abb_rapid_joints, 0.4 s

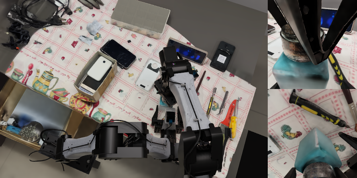R joints 31 113 93 -70 0 66, 321 -40 91, -1 -1 -100, -58 -81 1, 51. L joints -68 130 67 -15 -79 -79, 296 -60 33, 93 33 -18, 34 -94 2, 79. Camera 1 -38 1026, 31 13 -94, 38 -92 0
T_ROB_R: MoveAbsJ [30.6,113.3,92.9,-70.1,0.2,65.8], vmax, fine, tool0;
T_ROB_R: g_MoveTo 51.0;
T_ROB_L: MoveAbsJ [-68.2,129.6,67.4,-15.2,-78.9,-78.7], vmax, fine, tool0;
T_ROB_L: g_MoveTo 78.7;

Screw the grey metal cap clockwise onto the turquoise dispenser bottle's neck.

T_ROB_R: MoveAbsJ [30.6,112.2,94.2,-72.4,0.0,65.4], vmax, fine, tool0;
T_ROB_R: g_MoveTo 50.5;
T_ROB_L: MoveAbsJ [-69.7,131.3,70.3,-28.7,-79.3,-88.9], vmax, fine, tool0;
T_ROB_L: g_MoveTo 79.5;
